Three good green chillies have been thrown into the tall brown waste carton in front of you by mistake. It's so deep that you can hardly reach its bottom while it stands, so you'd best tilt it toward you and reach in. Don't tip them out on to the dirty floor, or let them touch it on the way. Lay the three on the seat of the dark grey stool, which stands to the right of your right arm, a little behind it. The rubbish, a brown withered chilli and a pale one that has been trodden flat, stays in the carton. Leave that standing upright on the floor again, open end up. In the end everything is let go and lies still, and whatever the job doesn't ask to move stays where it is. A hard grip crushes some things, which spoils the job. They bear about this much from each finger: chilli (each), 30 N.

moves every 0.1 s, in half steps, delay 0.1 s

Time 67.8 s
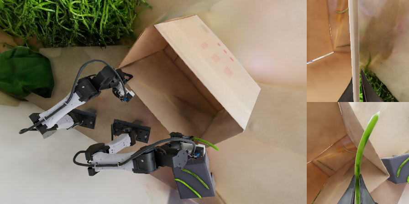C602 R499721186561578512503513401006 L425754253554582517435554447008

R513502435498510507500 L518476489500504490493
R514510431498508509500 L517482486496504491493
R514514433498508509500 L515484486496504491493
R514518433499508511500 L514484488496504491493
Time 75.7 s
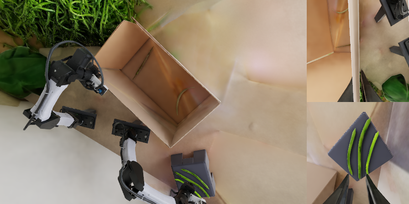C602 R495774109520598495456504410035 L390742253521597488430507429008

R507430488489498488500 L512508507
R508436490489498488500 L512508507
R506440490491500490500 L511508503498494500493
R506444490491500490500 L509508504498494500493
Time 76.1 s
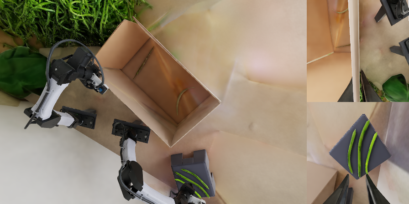C602 R495772109521598494456504410035 L390742253521597488430506429008

R508446490491500490500 L509508502498494500493
R508448490491500490500 L509508502498494500493
R508448490491500490500 L509508502498494500493
R506454492491500490500 L509506502498494500493
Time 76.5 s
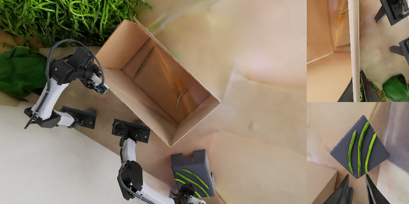C602 R496769108523597493456503410035 L390742253521597488430506429008

R503470495494500493500 L509506502498494500493
R501490498 L509506502498494500493
L509506502498494500493
R500506500 L509508502498494500493
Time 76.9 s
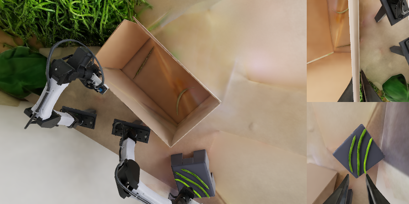C602 R496765107526596490456502410035 L390742253521597488430506429008

R500506500 L509508502498494500493
R500506500 L509508502498494500493
R500506500 L509508502498494500493
R500506500 L509506502498494500493
R500506500 L509506502498494500493
R500506500 L509508502498494500493
R500506500 L509508502498494500493
R500506500 L509508502498494500493
R500506500 L509506502498494500540
R500506500 L509506502498494500540
R500506500 L482500494500498510537
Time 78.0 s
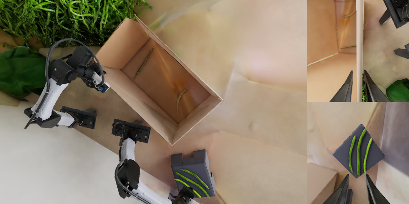C602 R496765107526596490456502410035 L397738254534593489434515426046

R498506500 L455502503511500518514
R498506500 L447472517526500512506
R500504500 L442438525538500503500
R500504502 L442414531549500496500
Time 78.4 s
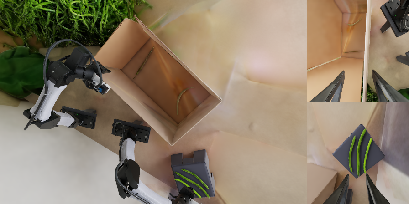C602 R496765107526596490456502410035 L399733253541591491436522427059

R500504502 L439408536552498495500
L441452529539498507500
L446496524525498519500
L450528525515496527500
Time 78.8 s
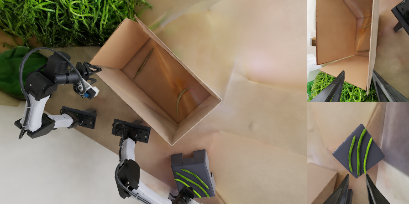C602 R496765107526596490456502410035 L397717255556583506442544432059

L451536527512496532500
L448538525512494532500
L448536525512494532500
L450536525512494532500
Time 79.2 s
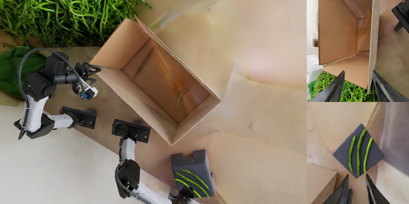C602 R496765107526596490456502410035 L397717255555583506441544433059

L456534523509494529500
L465530523508492525500
L472524521507492521500
L479518515506492517500
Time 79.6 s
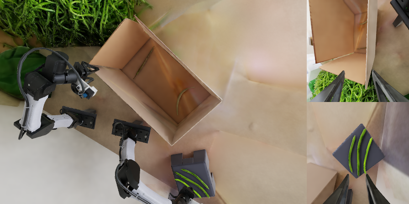C602 R496765107526596490456502410035 L393720256549587508438542434059

L485514514505494513500
L490510509504496509500
L495506505
hold
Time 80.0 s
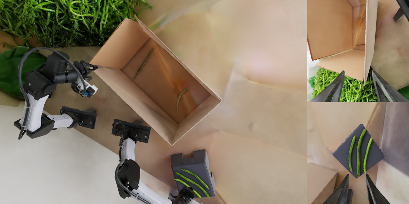C602 R496765107526596490456502410035 L391721258544589512437540433059

hold
L504500499
L504500499
L504500499
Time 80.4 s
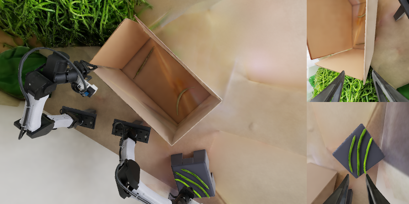C602 R496765107526596490456502410035 L391722258543589512437540433059

hold
hold
hold
hold
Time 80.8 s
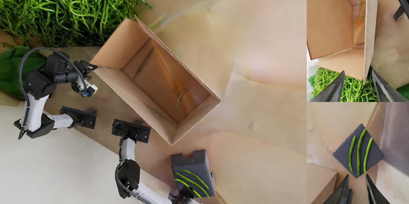C602 R496765107526596490456502410035 L390722258543589512437540433059

hold
hold
hold
hold
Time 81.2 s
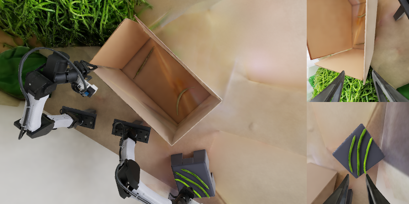C602 R496765107526596490456502410035 L390722258543589512437540433059

hold
hold
hold
hold
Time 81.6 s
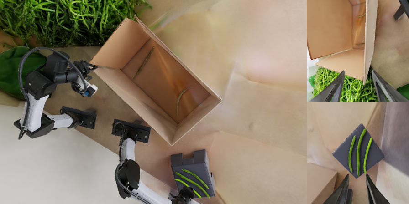C602 R496765107526596490456502410035 L391722258543589512437540433059

done
